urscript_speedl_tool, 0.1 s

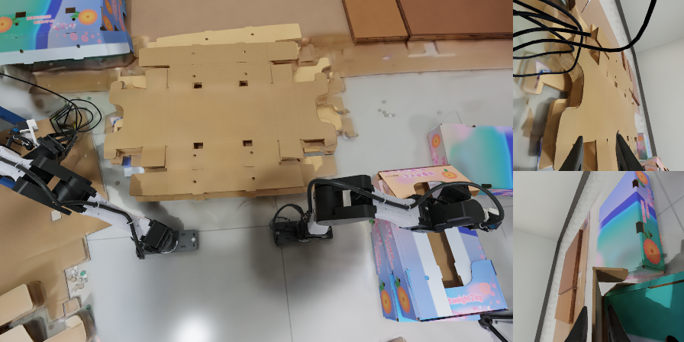R 618 779 255, 76 29 58, 5 87 -50, 16. L -552 821 430, 48 28 83, 47 -88 3, 28. Camera 1017, 3 93 36, 100 -3 0

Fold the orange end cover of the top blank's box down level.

speedl(in_tool([-0.001, -0.006, -0.157, 0.01, 0.01, -0.02]), a=5) # right
rq_move(210) # right
speedl(in_tool([0.000, 0.000, 0.000, 0.00, 0.00, 0.00]), a=5) # left
rq_move(174) # left
